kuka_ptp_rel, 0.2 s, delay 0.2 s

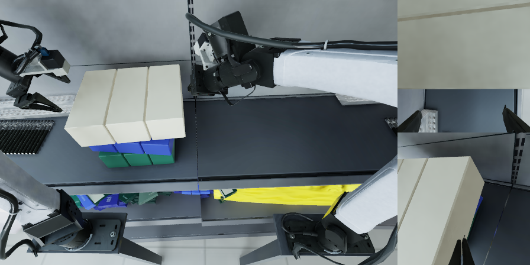R joints 42 96 76 -22 -7 29, 336 29 209, 46 60 -66, 41 -80 -44, 0. L joints 27 100 97 -92 29 116, 302 372 221, 16 -45 -88, -99 -8 -14, 92. Camera -83 2 571, 59 1 -80, 1 -100 -1

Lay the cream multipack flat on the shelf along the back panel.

R: PTP_REL {A1 0.48, A2 1.17, A3 0.28, A4 -0.06, A5 0.51, A6 0.55}
L: PTP_REL {A1 -0.11, A2 1.13, A3 0.04, A4 -0.14, A5 0.15, A6 -0.05}
